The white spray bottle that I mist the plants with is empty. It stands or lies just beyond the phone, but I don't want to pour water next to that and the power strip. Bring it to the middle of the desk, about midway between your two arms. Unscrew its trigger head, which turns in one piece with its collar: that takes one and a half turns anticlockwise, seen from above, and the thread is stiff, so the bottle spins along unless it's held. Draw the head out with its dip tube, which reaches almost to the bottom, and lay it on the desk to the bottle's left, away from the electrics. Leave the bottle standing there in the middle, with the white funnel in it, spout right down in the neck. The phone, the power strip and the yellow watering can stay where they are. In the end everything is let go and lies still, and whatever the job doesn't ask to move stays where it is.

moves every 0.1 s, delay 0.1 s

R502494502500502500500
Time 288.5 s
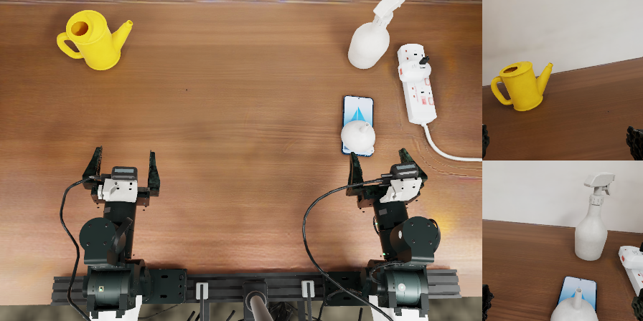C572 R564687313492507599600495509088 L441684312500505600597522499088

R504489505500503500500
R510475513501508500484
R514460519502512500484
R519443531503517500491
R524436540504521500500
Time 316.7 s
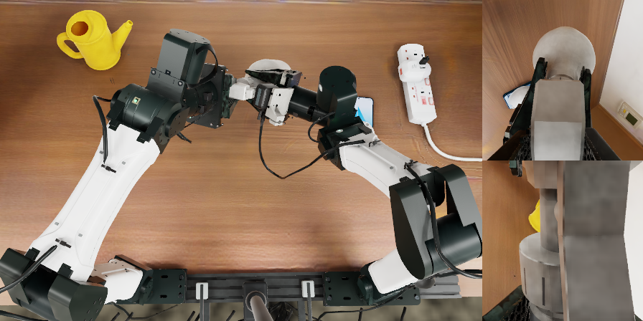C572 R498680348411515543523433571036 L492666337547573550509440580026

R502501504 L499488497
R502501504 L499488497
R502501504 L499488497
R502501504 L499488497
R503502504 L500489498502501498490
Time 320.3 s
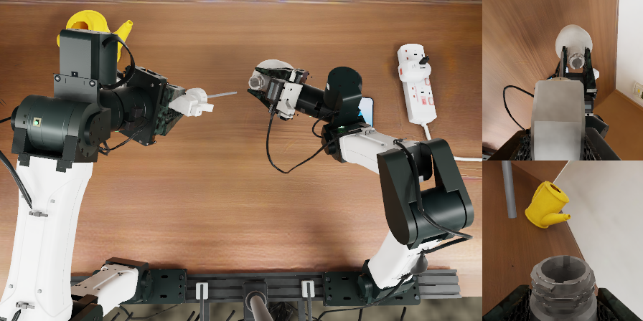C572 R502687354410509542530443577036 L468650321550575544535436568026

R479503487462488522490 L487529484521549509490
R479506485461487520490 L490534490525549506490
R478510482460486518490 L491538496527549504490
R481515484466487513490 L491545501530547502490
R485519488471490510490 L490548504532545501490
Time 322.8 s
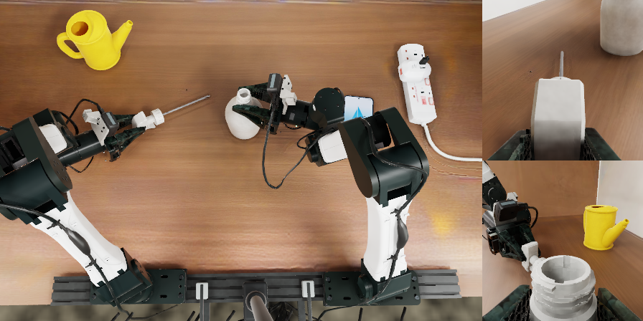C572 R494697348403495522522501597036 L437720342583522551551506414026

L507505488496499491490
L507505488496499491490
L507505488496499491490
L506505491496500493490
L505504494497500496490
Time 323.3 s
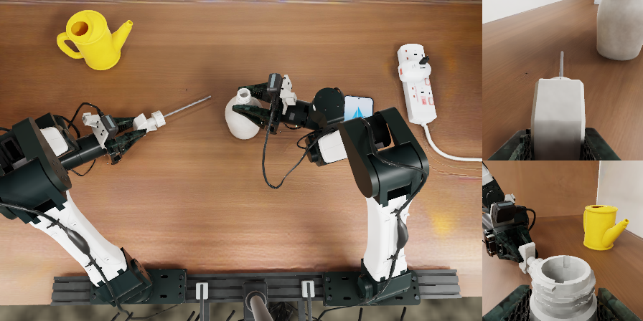C572 R494697348403495522522501597036 L438720340584518551552501414026

L503503497
L502503498
L501503499
L500503499
L500503500
L500503500
L500503500
L500503499
L500503500
L500503500
L500503500
L500502500
hold
R500501499500500500528 L500501500499500501530
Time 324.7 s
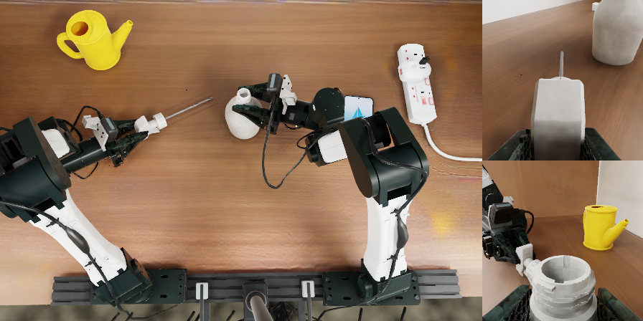C572 R494697348403495523523501597036 L438720339584516551552500414026

R500501500500500500528 L500501500500500501530
R500501500500500500525 L500500500500500500525
R500496499501500500505 L501494501503500497507
R501495499 L501492502503500496500
R500495499 L501492502503500496500
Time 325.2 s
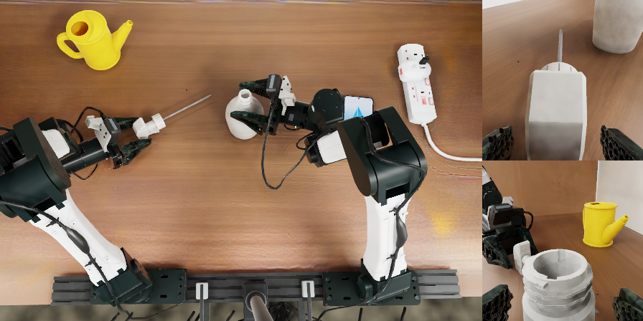C572 R494699348403496523523502597063 L438723339584522550552498414055

R500495499 L500492502503500497500
R504494498 L498491501503500498500
R507493498500500499500 L496490499
R515491496500500496500 L491484498503500500500
R522487493501499493500 L484478499505500503500
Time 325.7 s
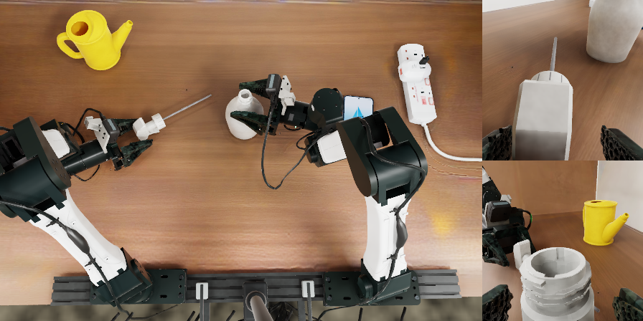C572 R494700348403499523523506597063 L440720336585518549551490415055

R531483493502501491500 L479467500505500505500
R537481494503501490500 L479460499505500507500
R536485498499506490478 L489451498503501512500
R533489502496510490478 L499442497501503516500
R530497508489518490489 L517434492498502517500
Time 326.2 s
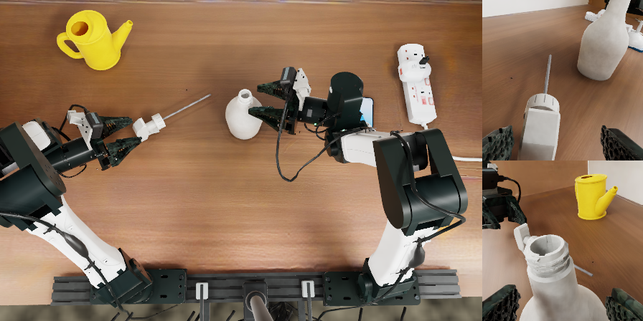C572 R506696346406517528531516594042 L436705334585521549552487415055

R529503516483526490500 L532436488494500517500
R533509519479533489500 L548440480493495513500
R538513519475538489500 L552444475491490509500
R544514515475541489500 L550446468491485500500
R547514510475543489500 L546448467493481494500
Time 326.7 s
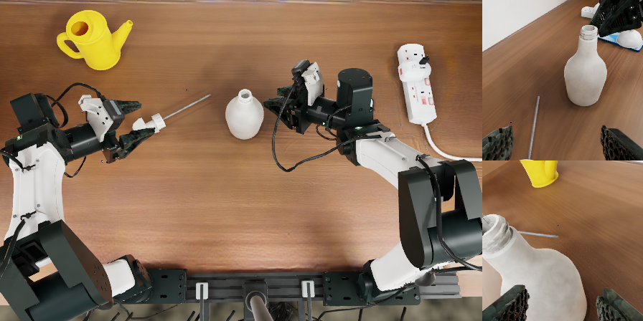C572 R517700350426544550566534567042 L454677327578533553553509416055

R553513503477545488500 L537456468494481488500
R558512497479546486500 L529463472494482485500
R562507489483547484500 L516478481493484485500
R566503484486547483500 L508487488493487487500
R570496478490547481500 L500495496493489491500
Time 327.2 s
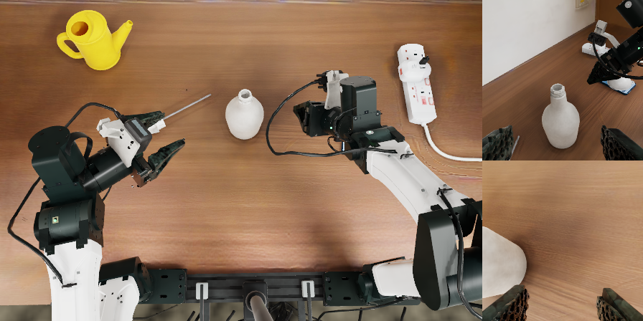C572 R537707344470575558595530510042 L467660314574521564565506424055

R573492474492547480500 L497499500495492495500
R566487475497542480500 L496501503497494498500
R560483478500538481500 L497500502499495500500
R545482486503529485500 L497499502501496501500
R534482492505521489500 L497499501501496502500
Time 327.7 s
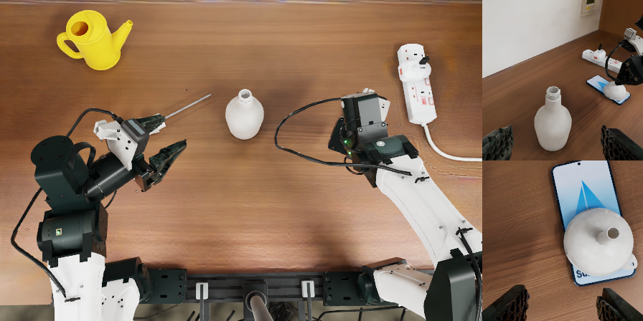C572 R561707329518586548592502462042 L467660314572521566568498427055

R519483500507513494500 L498500501501497501500
R510485503506508497500
R505489504505505499500
R503491504504503500500
R502491504503502500500
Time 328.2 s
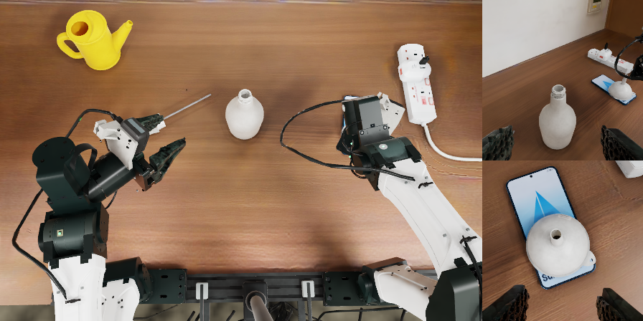C572 R565705328528583548588498453042 L466660314570522568570499429055

R501491504503502500500
R501492504503502500500
R501494503
R500497501
hold
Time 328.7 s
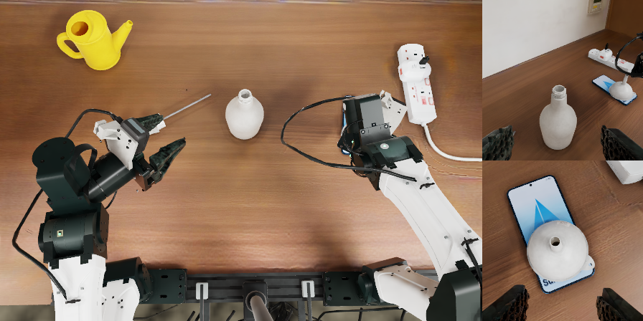C572 R565703329529582550587499452042 L466660314570521569570499429055

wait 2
R500503503
R501507506
R503515513
R506525517
R508533516496499499500
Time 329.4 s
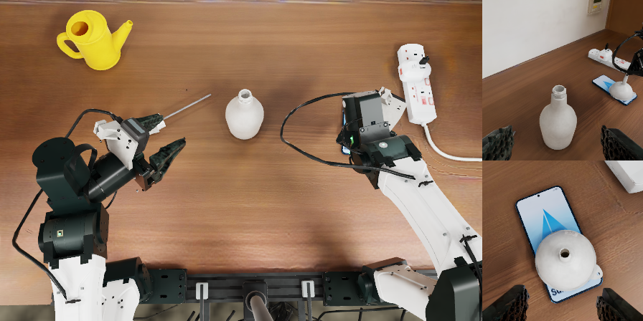C572 R565703334528579554587502451042 L466660314570521569570499429055

R510535513495499499500
R509534507494498499500
R509534503493498499500
R509533500493498500500
R509534499493498500500
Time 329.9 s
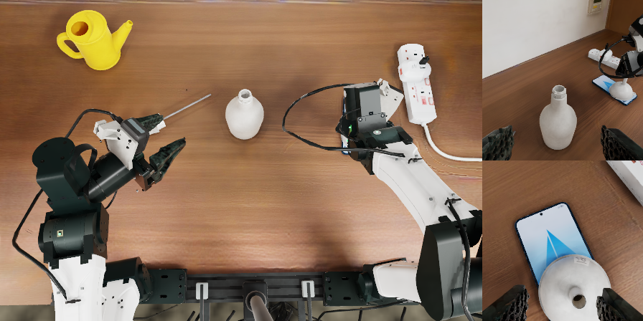C572 R567710341529578555587502450042 L466660314570521569570499429055

R507531496492497500500
R506530492492497499500
R505526490493497500500
R505523489493498500500
R505523488492498500500
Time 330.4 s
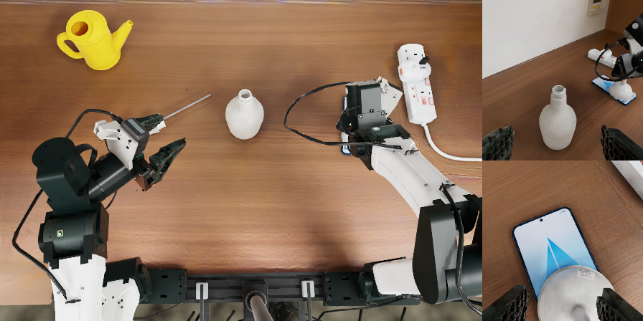C572 R568712344529578555587503451042 L466660314570521568570499429055

R505522488492498500500
R505522488492498500500
R505522488493499499500
R503519489494499499500
R502511493496499500500
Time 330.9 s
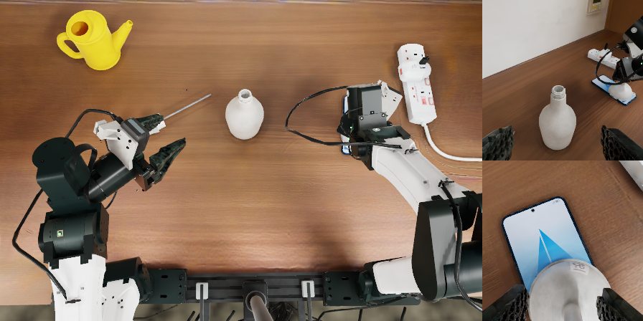C572 R569717341529581551587499452042 L466660314570521568570499429055

R501503498
hold
hold
hold
R500500500500500500460
